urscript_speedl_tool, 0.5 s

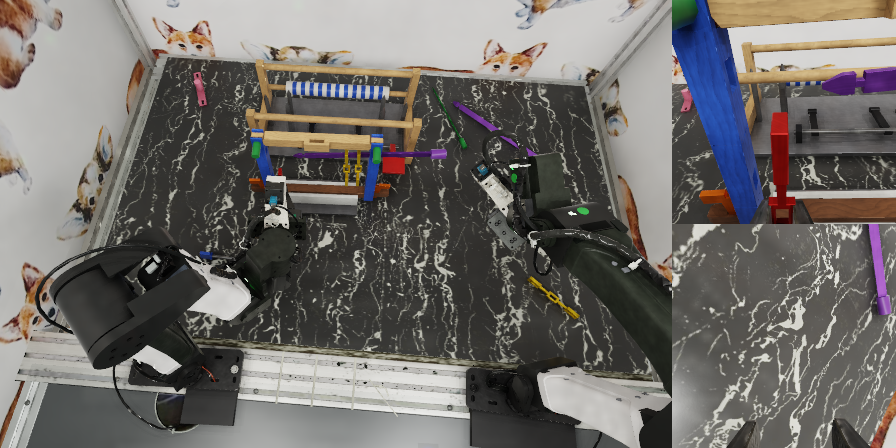R 334 675 320, 22 83 51, 72 -49 49, 38. L -101 681 365, 0 14 99, 100 6 -1, 12. Camera 801, 1 92 40, 100 -1 0

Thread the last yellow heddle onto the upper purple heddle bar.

speedl(in_tool([-0.132, 0.007, 0.022, 0.33, -0.28, -0.12]), a=5) # right
rq_move(144) # right
speedl(in_tool([0.001, 0.004, -0.001, 0.00, -0.01, -0.01]), a=5) # left
rq_move(255) # left
